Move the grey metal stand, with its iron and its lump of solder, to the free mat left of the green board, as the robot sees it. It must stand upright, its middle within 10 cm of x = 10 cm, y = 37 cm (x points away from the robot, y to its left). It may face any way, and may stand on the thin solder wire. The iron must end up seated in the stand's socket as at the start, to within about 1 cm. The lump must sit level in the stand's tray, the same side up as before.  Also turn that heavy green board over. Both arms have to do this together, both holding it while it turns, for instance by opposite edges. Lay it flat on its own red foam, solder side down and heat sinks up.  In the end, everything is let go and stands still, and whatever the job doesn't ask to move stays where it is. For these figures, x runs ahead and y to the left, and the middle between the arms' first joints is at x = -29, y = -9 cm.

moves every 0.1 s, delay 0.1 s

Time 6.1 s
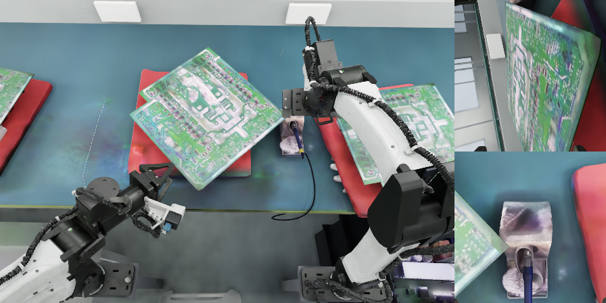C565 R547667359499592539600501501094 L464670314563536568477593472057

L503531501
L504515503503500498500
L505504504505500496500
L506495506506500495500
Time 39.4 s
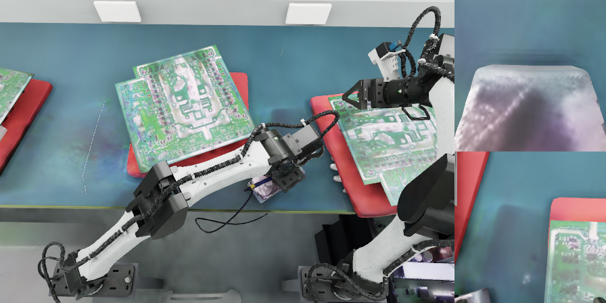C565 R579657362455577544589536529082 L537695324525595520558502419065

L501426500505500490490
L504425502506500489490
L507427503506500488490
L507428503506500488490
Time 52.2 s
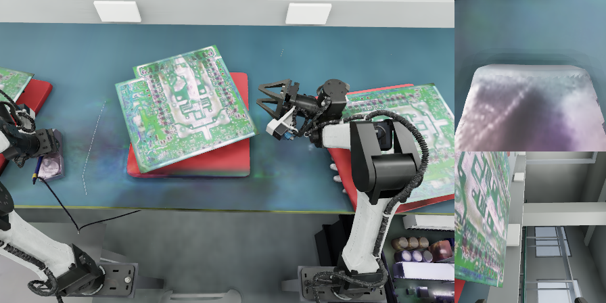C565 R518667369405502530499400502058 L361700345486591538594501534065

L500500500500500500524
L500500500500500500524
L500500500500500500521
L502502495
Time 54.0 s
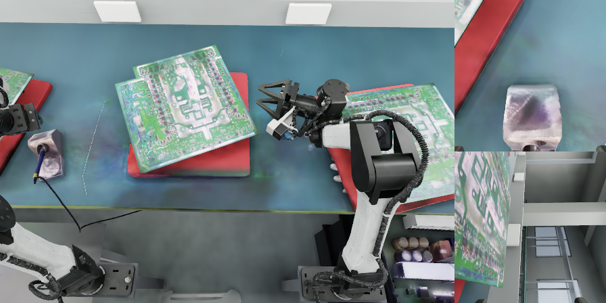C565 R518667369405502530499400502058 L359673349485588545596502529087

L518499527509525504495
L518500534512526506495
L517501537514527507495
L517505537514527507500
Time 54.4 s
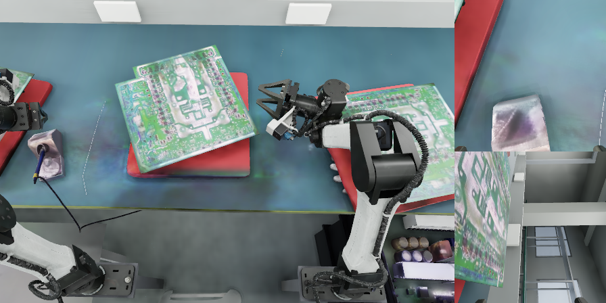C565 R518667369405502530499400502058 L364670354492584554600504509083

L518509535514527507500
L519512535514527507500
L520512533514526507500
L520510533514526508500
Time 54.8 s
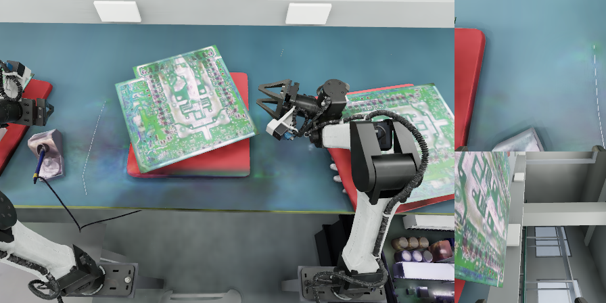C565 R518667369405502530499400502058 L367669362499577564599510489081

L521508531515526509494
L522508530516526509494
L523508528516526509495
L523508527516525510500
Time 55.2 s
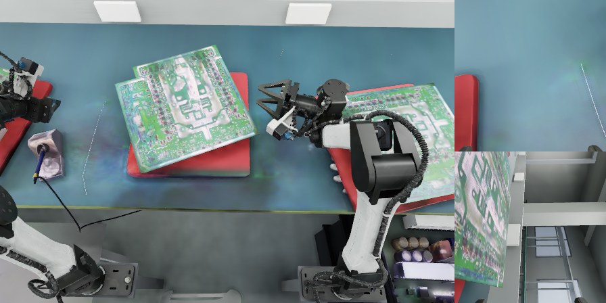C565 R518667369405502530499400502058 L372668370510567574592523467076

L524507525516525510500
L525507524517525511500
L525507522517524511500
L525507520517524511500
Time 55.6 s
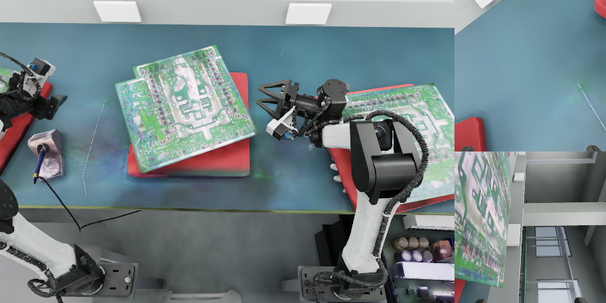C565 R518668369405502530499400502058 L377667376520557580580537453074

L526506518517523511495
L527506516518523511495
L527507514518523511495
L528507513518523511500
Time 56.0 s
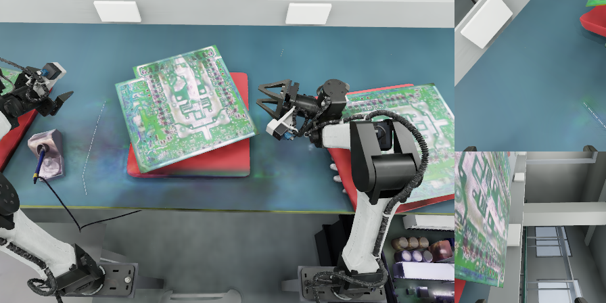C565 R518668369405502530499400502058 L382665380530547583565554446070

L528506512518522512500
L528506510518522512500
L529507508519522512500
L528508506519522512500
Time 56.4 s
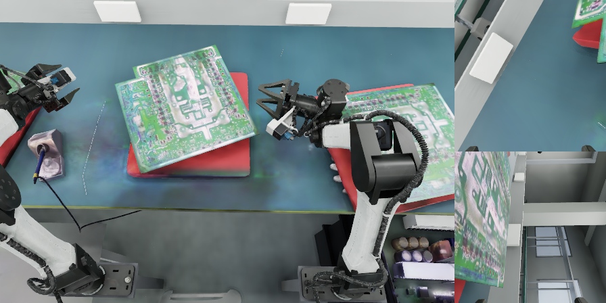C565 R518668369405502530499400502058 L388663383541537584547570446068

L528510504519521511494
L528509503519521511494
L529509501519520512500
L529509499520520512500
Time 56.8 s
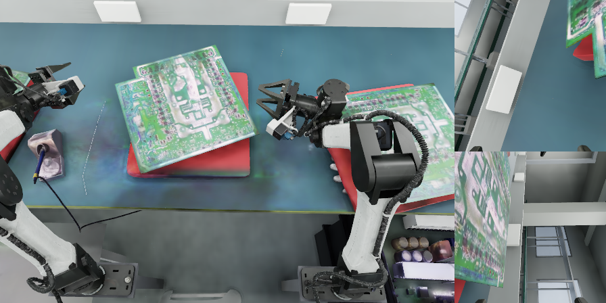C565 R518668369405502530499400502058 L394662384552527581529584454063

L529509498520520512500
L529510497520519511500
L523512497514514508500
L522513496513513507495
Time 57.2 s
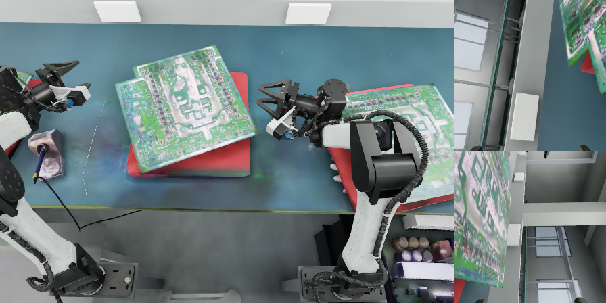C565 R518667369405502530499400502058 L399660384561518577512594468063

L520513496512513507495
L520514496511513506500
L517516496507510504500
L517515497507510504500
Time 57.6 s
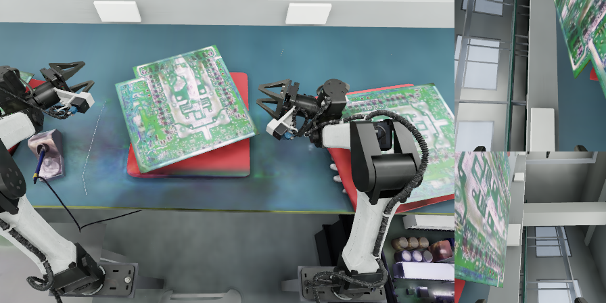C565 R518667369405502530499400502058 L403659383567514573502598480058

L517515497507510504500
L518516497507510504500
L516516497506509504500
L515514498505508503500
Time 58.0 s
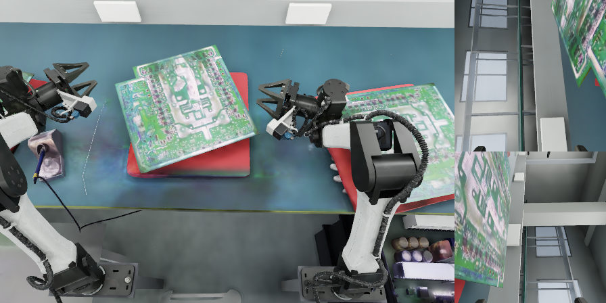C565 R518667369405502530499400502058 L406659382572511569496599488058

L512514498503506502500
L510515499501505500500
L509516500500504500500
L508516500499503499500
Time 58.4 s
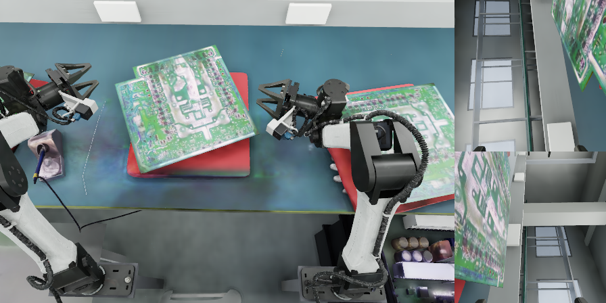C565 R518667369405502530499400502058 L407659381574511567493599492058

L508516500499503499500
L508515500499503499500
L507514500498502499500
L505509499
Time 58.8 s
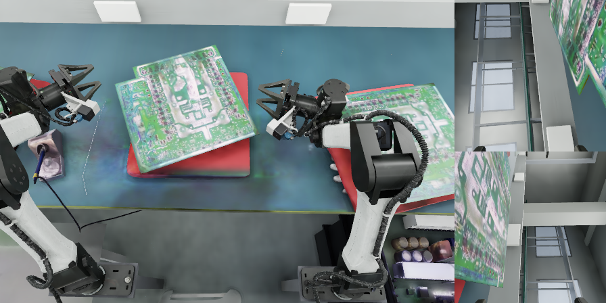C565 R518667369405502530499400502058 L408661382575510566493599493058

L502505498
L500503499
L500502499
hold
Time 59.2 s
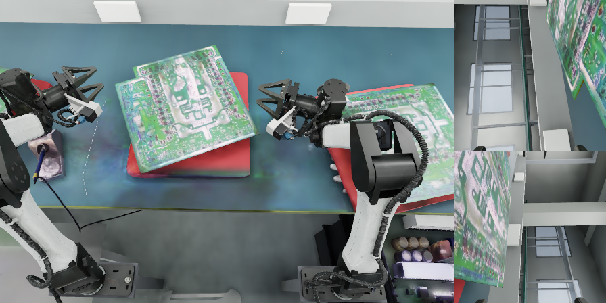C565 R518667369405502530499400502058 L409662382575511565493599492058

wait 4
R500504500 L499505500
R500510501 L499510500
R499523502 L499523500
R499534502 L499534500
